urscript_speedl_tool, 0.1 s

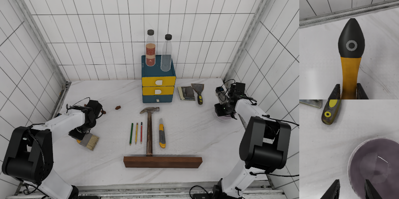R 388 716 523, 4 87 49, 97 -14 17, 36. L -378 723 391, -65 75 14, 21 0 98, 21. Camera 805, 0 77 64, 100 0 0

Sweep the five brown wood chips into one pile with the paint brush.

speedl(in_tool([0.000, 0.000, 0.000, 0.00, 0.00, 0.00]), a=5) # right
rq_move(156) # right
speedl(in_tool([0.127, 0.001, 0.124, 0.00, 0.10, 0.00]), a=5) # left
rq_move(255) # left
